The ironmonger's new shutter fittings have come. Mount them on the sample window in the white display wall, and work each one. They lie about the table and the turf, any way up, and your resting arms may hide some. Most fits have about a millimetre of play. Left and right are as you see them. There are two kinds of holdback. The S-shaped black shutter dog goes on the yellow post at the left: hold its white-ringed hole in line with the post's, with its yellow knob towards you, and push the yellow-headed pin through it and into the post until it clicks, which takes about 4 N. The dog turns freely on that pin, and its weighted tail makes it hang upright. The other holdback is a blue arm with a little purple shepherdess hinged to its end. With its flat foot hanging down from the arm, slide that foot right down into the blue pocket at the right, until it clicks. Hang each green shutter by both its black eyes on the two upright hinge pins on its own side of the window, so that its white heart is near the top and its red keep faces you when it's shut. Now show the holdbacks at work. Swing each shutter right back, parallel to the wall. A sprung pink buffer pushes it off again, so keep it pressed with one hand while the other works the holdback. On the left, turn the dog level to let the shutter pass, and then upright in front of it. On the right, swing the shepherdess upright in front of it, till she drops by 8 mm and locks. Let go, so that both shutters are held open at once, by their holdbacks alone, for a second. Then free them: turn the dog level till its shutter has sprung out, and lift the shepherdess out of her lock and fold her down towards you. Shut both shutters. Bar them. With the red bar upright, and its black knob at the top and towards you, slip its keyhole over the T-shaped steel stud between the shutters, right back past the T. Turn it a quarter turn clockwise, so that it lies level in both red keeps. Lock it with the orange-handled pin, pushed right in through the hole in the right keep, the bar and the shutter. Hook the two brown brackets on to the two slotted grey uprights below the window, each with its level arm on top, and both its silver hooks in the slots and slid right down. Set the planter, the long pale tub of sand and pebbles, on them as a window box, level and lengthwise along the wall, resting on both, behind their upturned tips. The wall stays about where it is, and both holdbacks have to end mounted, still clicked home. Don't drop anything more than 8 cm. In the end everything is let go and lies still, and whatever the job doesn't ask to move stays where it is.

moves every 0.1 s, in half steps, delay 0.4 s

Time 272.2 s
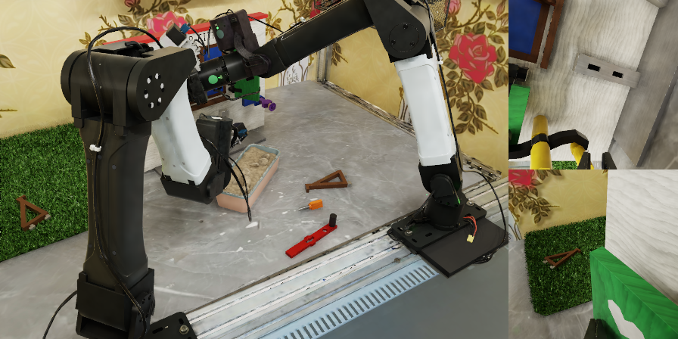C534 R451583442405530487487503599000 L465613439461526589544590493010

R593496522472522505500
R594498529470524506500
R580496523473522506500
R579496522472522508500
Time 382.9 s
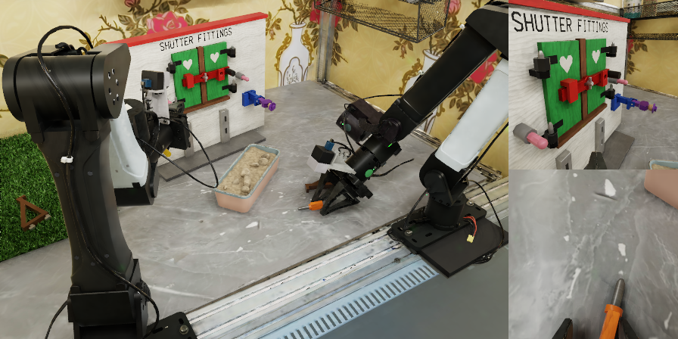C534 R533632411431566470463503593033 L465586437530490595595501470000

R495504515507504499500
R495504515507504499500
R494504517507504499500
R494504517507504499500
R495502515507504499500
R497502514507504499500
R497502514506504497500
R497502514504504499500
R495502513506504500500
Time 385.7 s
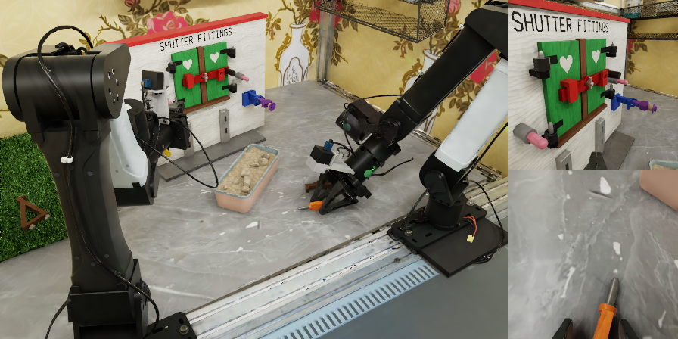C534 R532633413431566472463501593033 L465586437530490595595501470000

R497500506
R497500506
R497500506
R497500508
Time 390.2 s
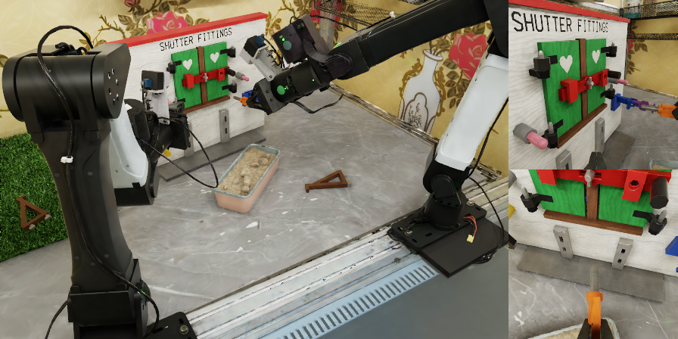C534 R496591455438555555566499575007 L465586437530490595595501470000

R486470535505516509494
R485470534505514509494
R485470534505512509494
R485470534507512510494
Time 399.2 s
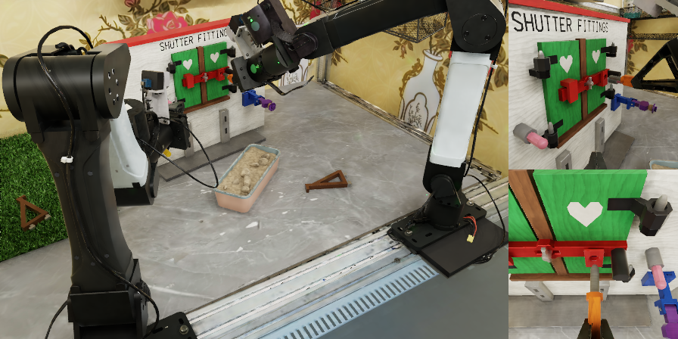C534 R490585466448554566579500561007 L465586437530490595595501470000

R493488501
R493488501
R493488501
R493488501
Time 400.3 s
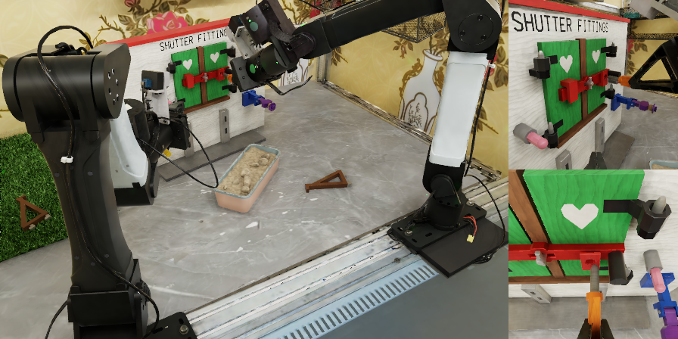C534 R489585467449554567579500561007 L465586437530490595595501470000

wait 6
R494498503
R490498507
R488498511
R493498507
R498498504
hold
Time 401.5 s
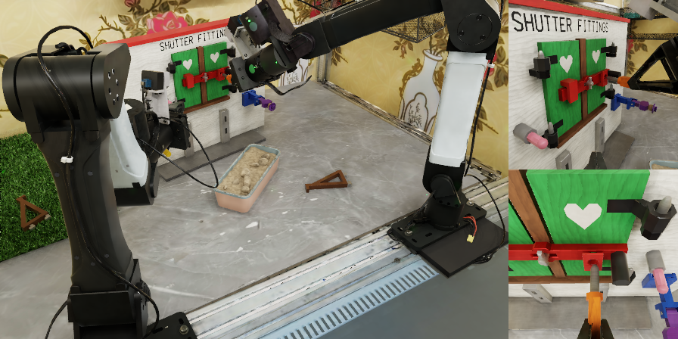C534 R489585467448554566579500561007 L465586437530490595595501470000

hold
R498500504
R496500507
R493500510
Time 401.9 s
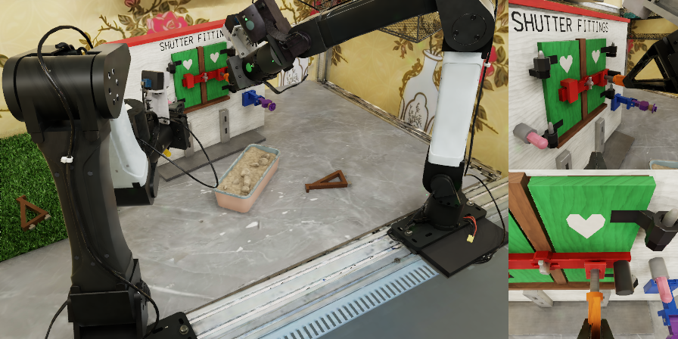C534 R487585468448554566579500561007 L465586437530490595595501470000

R491500511
R491500511
R491500511
R493500510
R493500510
R493500510
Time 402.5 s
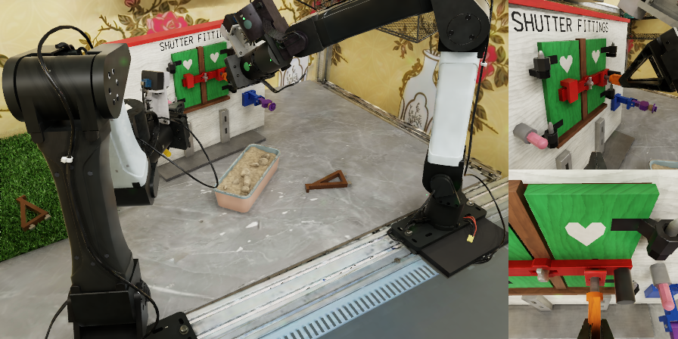C534 R486585470448554566579500561007 L465586437530490595595501470000

R493502510
R496502507
R496500507
R496502501
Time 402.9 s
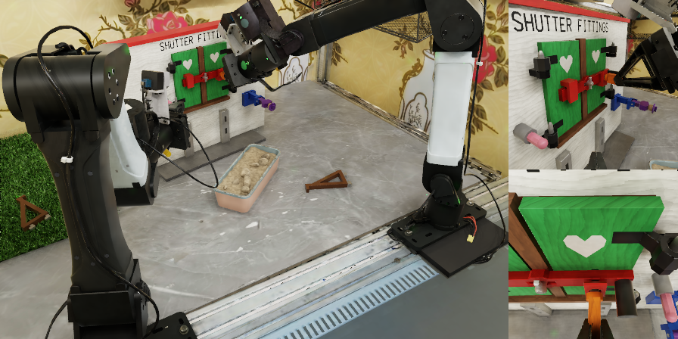C534 R485585471448554566579500561007 L465586437530490595595501470000

R499502496500498503494
R497500497
R497502497
hold
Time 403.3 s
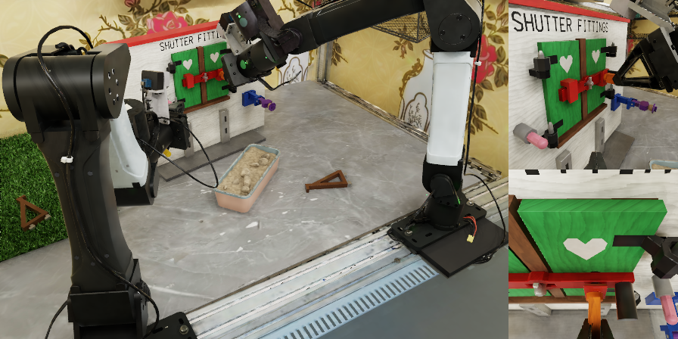C534 R485585471449555566579500561007 L465586437530490595595501470000

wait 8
R500500500500500500514 L476512490490486496517
R501500501500500500513 L454522481480474491517
R501500501500500500510 L433532470472464488513
R506506500 L419530470468458487500
R508510500 L414538471466456485500
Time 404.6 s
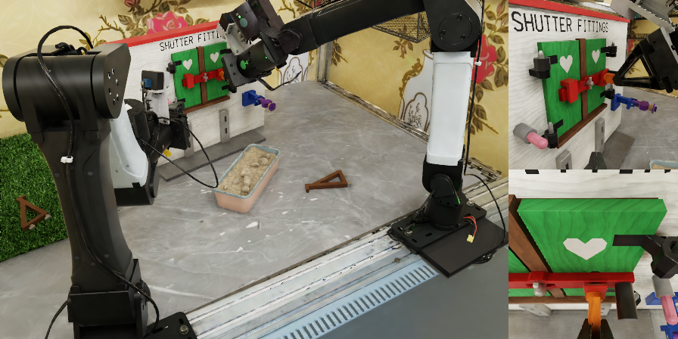C534 R485585471448554566579500561008 L465586437530490595595501470004

R510510502497502494500 L414550468462456484500
R520500486499502493500 L415560465459454483500
R530490471499502493500 L416564464458454482500
R541482459499502493500 L416562461458454482500
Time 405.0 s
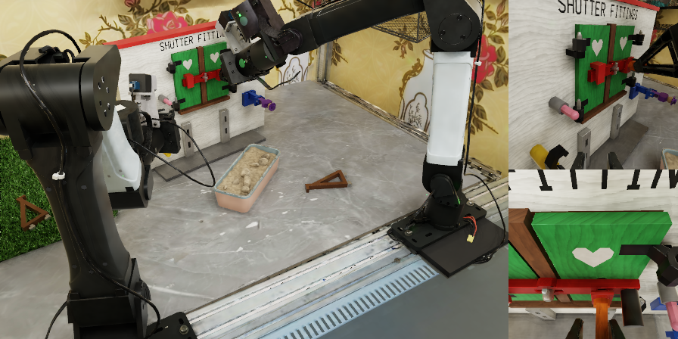C534 R483584471446553566578502563019 L457588433516499599599494484017

R552470453499504493500 L415562460458454482500
R542472463500504494500 L416558458459454483500
R534486478499506493500 L417552460461454485500
R529506489497508491500 L417542463464454485500
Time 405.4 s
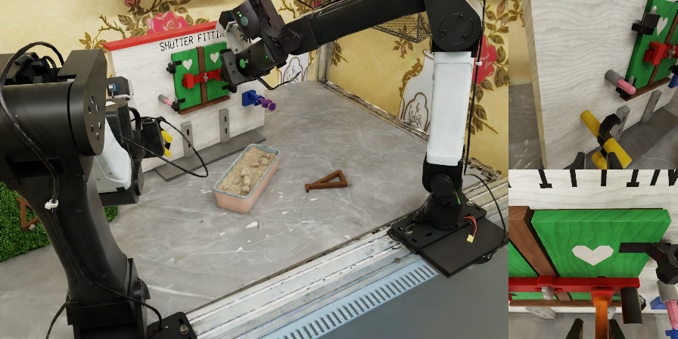C534 R484584471446553565578502563019 L445593429495515599599487507017

R526516492496508490500 L416538461465454486500
R524514494497508491500 L416538458466454485500
R524512494497508491500 L419538456465454486500
R523512492497506491500 L422538456465454486500
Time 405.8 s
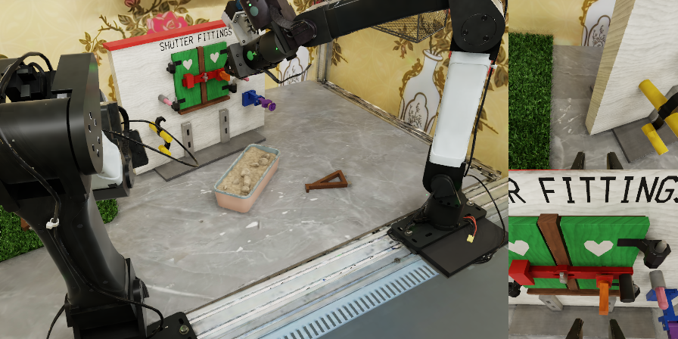C534 R487578466444551565577503564019 L433602424476535591594483531017

R521510493497506491500 L422540456464456485500
R521510493497506491500 L422548453462454484500
R521510493497506491500 L423550449461454485500
R521508493497506491500 L450538459471468489500
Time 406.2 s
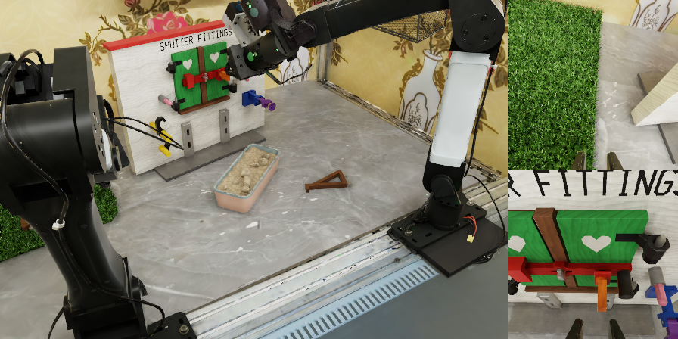C534 R487579466445552565577502564019 L421606419461550577583484553017

R521508493499506493500 L454534461473470489500
R519506493499506493500 L457528464476472492500
R516502493500506494500 L453526468476472492500
R514500495499504496500 L462518472482478495500
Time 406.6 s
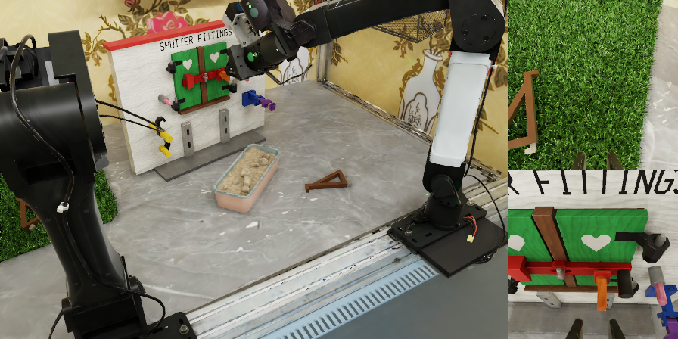C534 R488579466445553565577502563019 L408612414450565557568489573017

R514500495 L471518478486482497500
R514498495 L475518482487486498500
R514498495 L475518488490488498500
R513498496 L475516491490488498500
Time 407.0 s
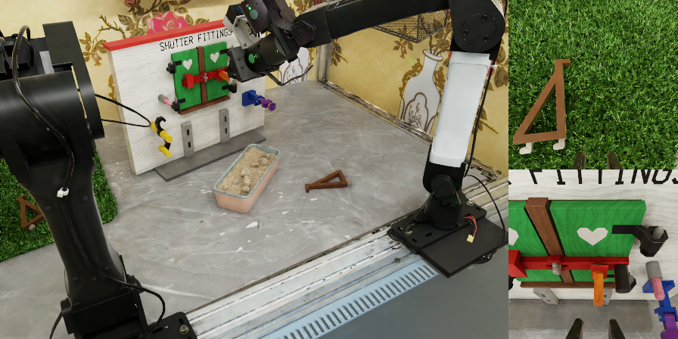C534 R488580466446554565578501563019 L403616411447572546560493580017

R513498496 L476512492492488500500
R513498496 L478510494493490501500
R513498496 L478510491493490501500
R513498496 L480508491493490501500
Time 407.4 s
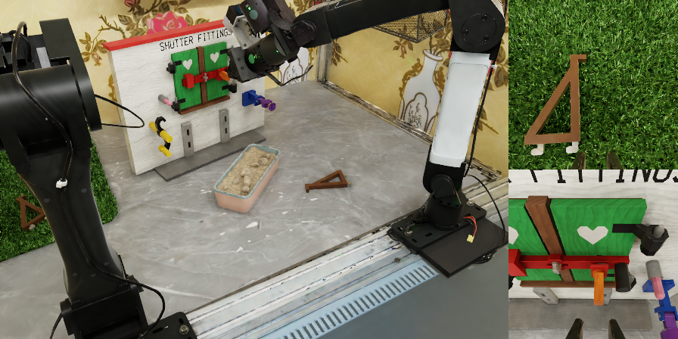C534 R488580466447554565578501563019 L400619409447575540556496583017

R513496496 L483504494496492501500
R510496496 L486500494496494501500
R506498497 L489498494496494501500
L489498494496494501500
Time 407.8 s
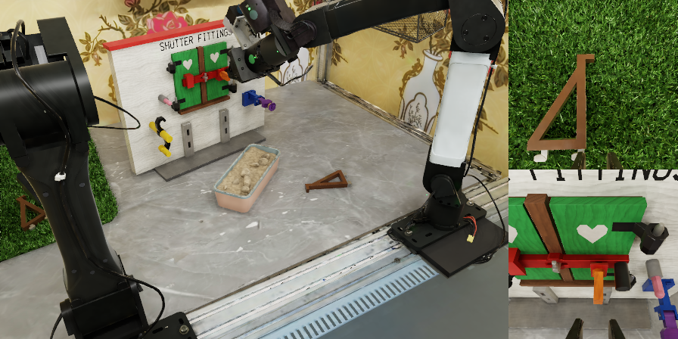C534 R489580466447554565578501563019 L398621409446576537554497584017

L492500494496494501500
L493502493496494501500
L493502493496496501500
L493502493496496501500
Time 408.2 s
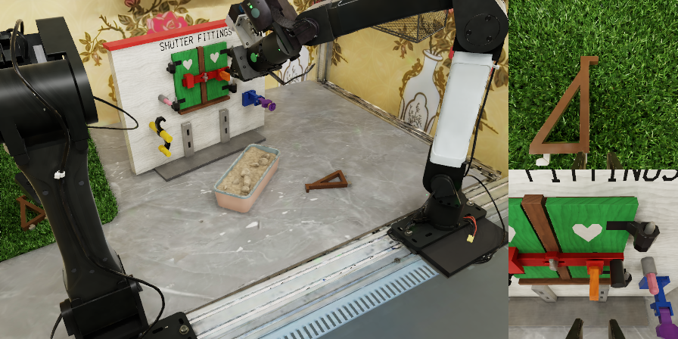C534 R490579465448555566579501562019 L397621409446576536553497585017

L493502493496496501500
L493502493496496501500
L493502493496496501500
L493502493496496501500
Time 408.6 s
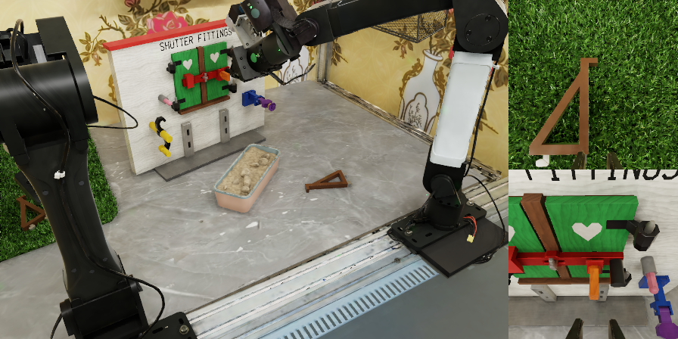C534 R490580465448555566579501562019 L397621409446576536553497585017

L493502493496496501500
L494502494
L497500497
hold
hold
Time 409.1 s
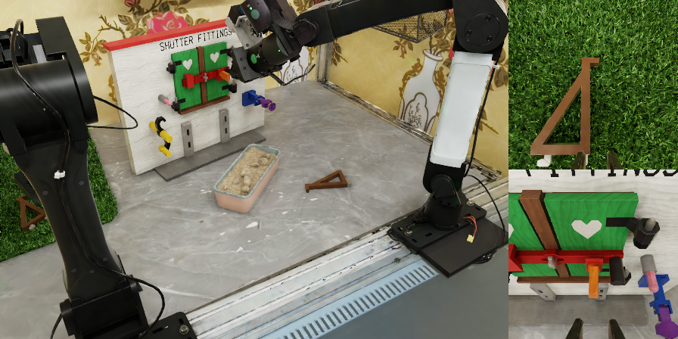C534 R490580465448555566579500562019 L396621409446576535552498585017

hold
hold
L486514505
L476528509
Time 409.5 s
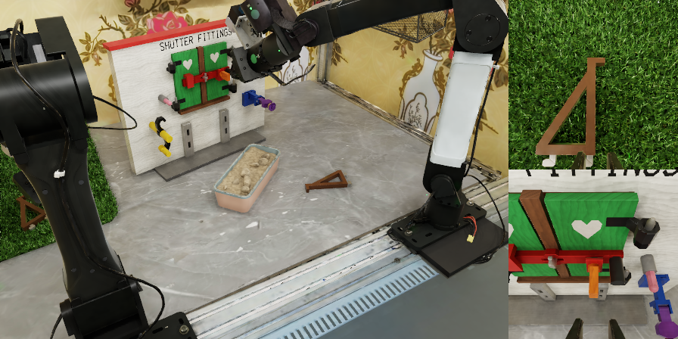C534 R490580465448555566579500562019 L396621408445576534551499586017

L476528509
L477522516503504503500
L481512524507508504500
L482508525507508504500
L485508522506508503500
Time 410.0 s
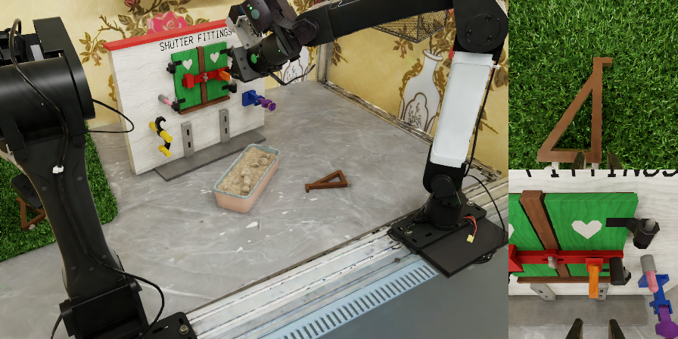C534 R490580465448555566579500562019 L394624408445577531549500587017

L487506524506508503500
L490506524507508502500
L490508521507508502500
L492512518506508500500
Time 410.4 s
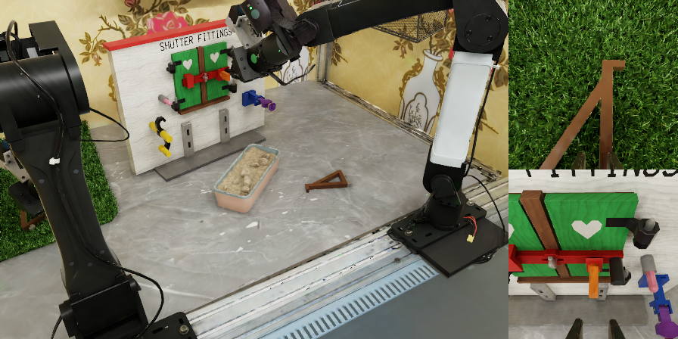C534 R490580465448555566579500562019 L390629408444577530549502587017

L494516517501508499500
L498518513500508497500
L504518507500508497500
L508518503499508496500
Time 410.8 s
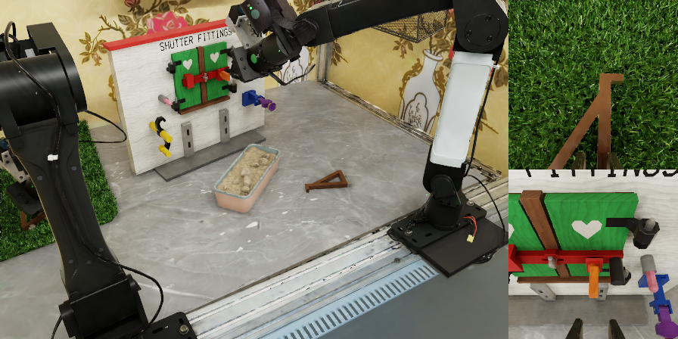C534 R490580465448555566579500562019 L388629410443576532549500587017

L507512502500508497500
L508508503500506497500
L508508503500506497500
L508508503500506497500
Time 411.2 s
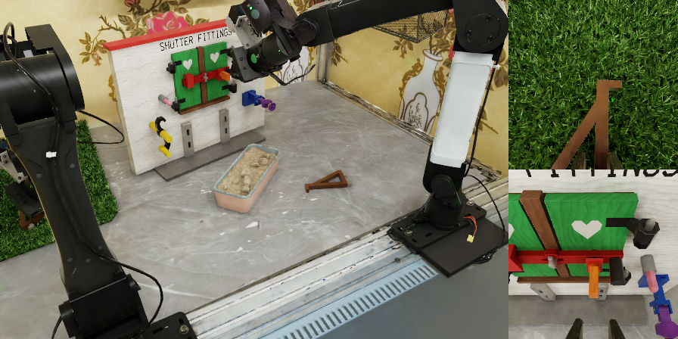C534 R490580465448555566579500562019 L386630412443575532549500587017

L508508503500506497500
L508508503501506499500
L508508503501506499500
L507506502501506499500
L507508502499506499500
L507508502
L507508502
L507506502
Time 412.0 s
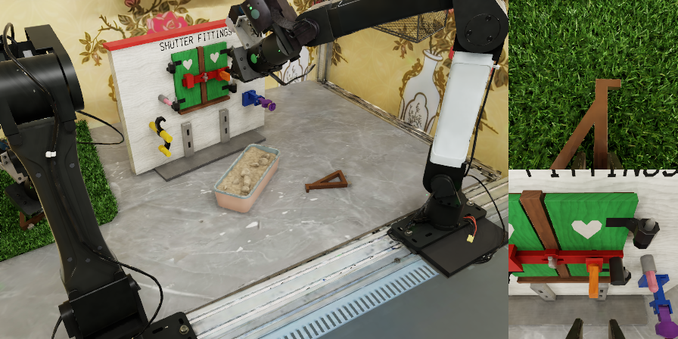C534 R490580465448555566579500562019 L386630412443575533550500587017

L507506502
L507506502
L507506502
L507506502
L507506502
L506506500
L506506500
L504506499
L504504499
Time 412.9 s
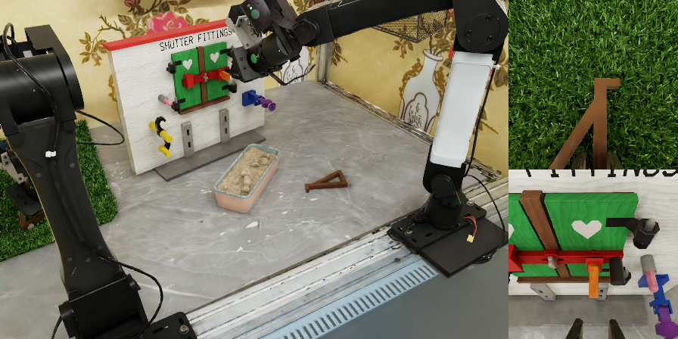C534 R490580465448555566579500562019 L387631412444576533551500586017

L503504497
L503504497
L503504497
L503504497
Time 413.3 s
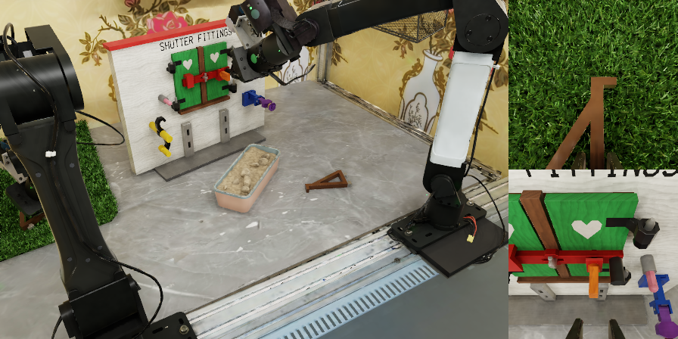C534 R490580465448555566579500562019 L387631412444576534552500586017

L503504497
hold
hold
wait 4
R507498493511490500518 L500500500500500500484
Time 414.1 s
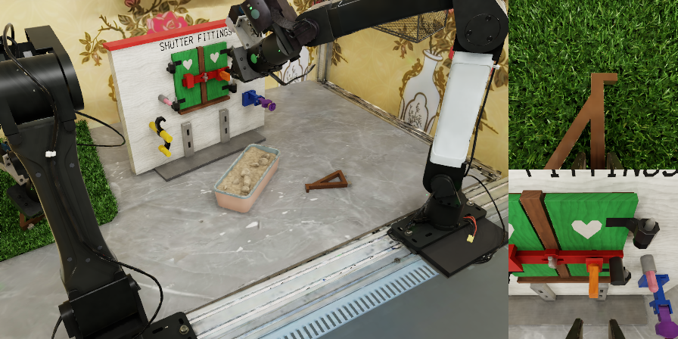C534 R490580465448555566579500562019 L387631412445576534552500585017

R516498485521478499518 L500500500500500500484
R519496476530466499510 L501472501500500500493
R509482475535460505500 L504444502500500500493
R501472475538456508500 L523422503500510497493
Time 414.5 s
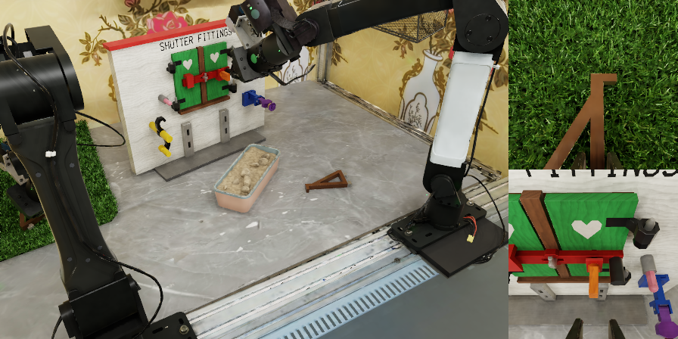C534 R490580465448555566579500562023 L387631412444576534552500585013

R498470474539456507500 L541404508503520494493
R493470487531466506500 L536416512506518497493
R495470486531466506500 L556434513503526494493
R498474483532464508500 L575452512500534492493
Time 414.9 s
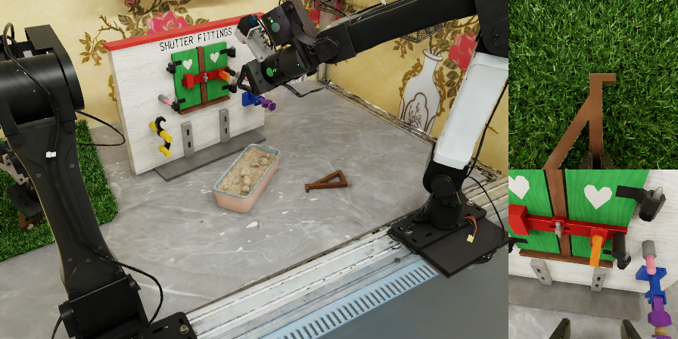C534 R496583460441550563569491572036 L388630411445577533552500585008

R499482484527470505500 L568462507500532492493
R502480482530466505500 L576460505502536490493
R499476479531464506500 L582466502500538489493
R502480482527468505500 L574474502499534490493
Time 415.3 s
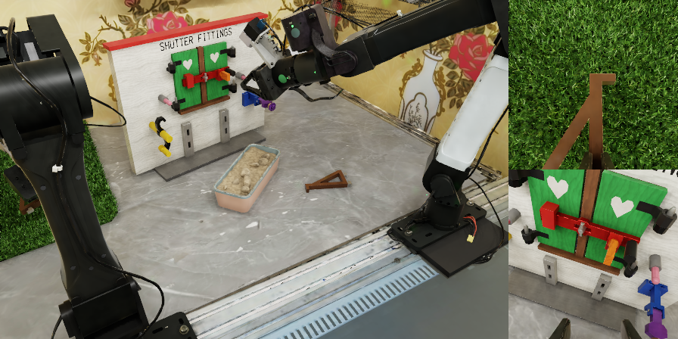C534 R497582456430540559557481580036 L393620412450577539560498580008

R501480477530466505500 L579468502499536490493
R501478475532464505500 L586466501500540489493
R502484479527468505500 L574470499500534492493
R505484476528466503500 L582466499502536490493
